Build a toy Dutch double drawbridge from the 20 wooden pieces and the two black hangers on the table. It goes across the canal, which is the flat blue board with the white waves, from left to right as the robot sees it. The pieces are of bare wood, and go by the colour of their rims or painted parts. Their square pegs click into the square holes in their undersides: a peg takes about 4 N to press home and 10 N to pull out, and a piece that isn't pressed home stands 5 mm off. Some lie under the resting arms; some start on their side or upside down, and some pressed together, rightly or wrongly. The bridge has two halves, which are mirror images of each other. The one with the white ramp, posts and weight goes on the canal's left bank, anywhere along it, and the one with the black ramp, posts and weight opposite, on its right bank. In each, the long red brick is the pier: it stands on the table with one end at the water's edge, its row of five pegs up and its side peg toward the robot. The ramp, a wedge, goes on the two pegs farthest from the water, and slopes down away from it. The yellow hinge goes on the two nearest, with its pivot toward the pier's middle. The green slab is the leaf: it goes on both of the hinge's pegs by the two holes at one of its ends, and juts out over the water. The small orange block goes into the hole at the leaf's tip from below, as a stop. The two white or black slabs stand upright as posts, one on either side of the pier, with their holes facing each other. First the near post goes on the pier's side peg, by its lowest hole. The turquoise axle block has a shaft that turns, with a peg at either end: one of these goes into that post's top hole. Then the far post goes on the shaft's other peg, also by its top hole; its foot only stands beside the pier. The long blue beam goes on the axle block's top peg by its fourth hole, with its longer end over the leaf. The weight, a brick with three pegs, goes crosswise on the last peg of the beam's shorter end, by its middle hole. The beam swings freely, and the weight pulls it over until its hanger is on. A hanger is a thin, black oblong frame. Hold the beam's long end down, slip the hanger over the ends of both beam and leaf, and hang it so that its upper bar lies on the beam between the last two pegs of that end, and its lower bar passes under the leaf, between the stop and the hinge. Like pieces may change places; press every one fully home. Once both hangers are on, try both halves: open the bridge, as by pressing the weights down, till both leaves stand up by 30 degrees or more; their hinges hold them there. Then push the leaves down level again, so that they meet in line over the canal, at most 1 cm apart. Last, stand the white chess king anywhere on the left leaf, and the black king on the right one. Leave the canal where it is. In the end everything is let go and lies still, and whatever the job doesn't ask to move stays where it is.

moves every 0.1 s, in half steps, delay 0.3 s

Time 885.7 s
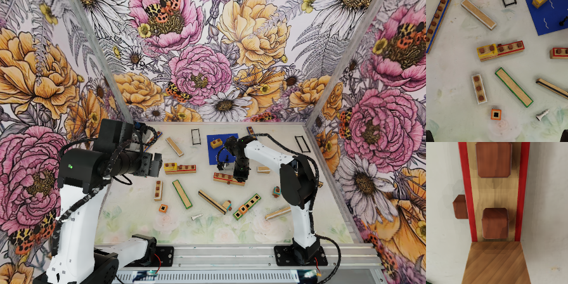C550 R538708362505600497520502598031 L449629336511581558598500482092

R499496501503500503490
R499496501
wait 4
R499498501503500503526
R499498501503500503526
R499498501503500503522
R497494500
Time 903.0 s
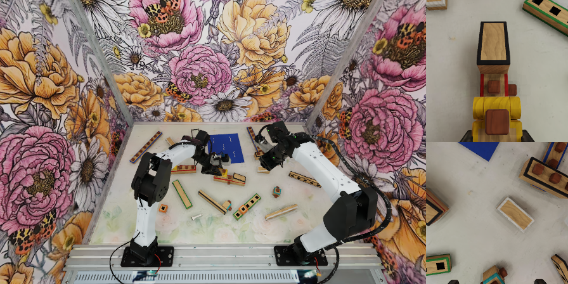C550 R565677366493595532581487558056 L515700366568571485480499402031

L499510501
L499510501
L499510501
L499508501
L499504501
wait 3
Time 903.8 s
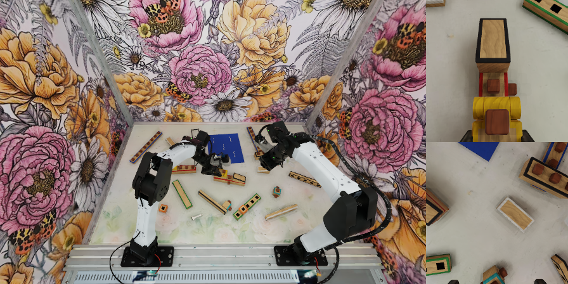C550 R565677366493595532581487558056 L515701366568571484480498402031

L499502504
L499504507503500503490
L500504506
L499502507
L499498507
L499498507
L499498507
L499498507
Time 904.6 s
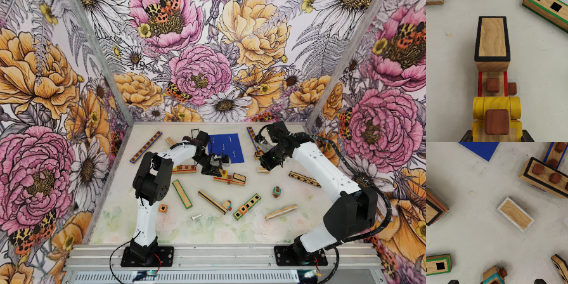C550 R565677366493595532581487558056 L515702366568572484479498402031

L499498507
L500500506
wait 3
L500504500
L500506500
